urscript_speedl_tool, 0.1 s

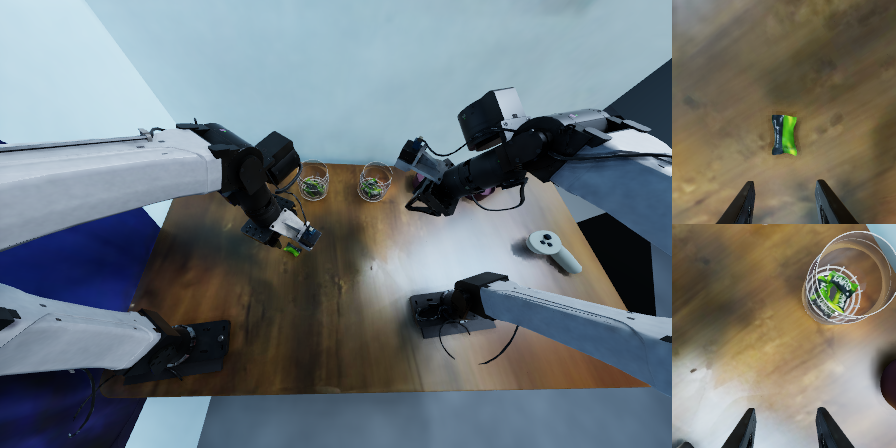R 202 378 250, -35 91 21, 54 1 84, 43. L -98 448 179, 18 98 -11, -48 -1 -88, 43. Camera 520, 5 90 43, 100 -6 0

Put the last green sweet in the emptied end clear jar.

speedl(in_tool([0.000, 0.000, 0.000, 0.00, 0.00, 0.00]), a=5) # right
rq_move(140) # right
speedl(in_tool([0.000, 0.000, 0.000, 0.00, 0.00, 0.00]), a=5) # left
rq_move(136) # left
